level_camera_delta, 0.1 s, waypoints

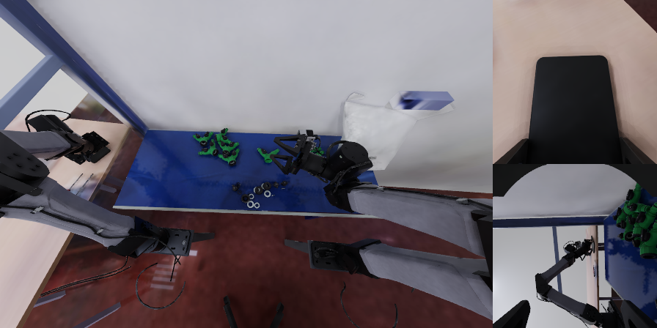R 88 371 234, -89 2 45, 1 100 -3, 91. L -688 502 330, -59 71 39, 57 2 82, 82. Camera 562, -1 90 44, 100 2 0

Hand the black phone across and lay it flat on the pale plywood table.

R500499500500500499501 L489502504502500502458
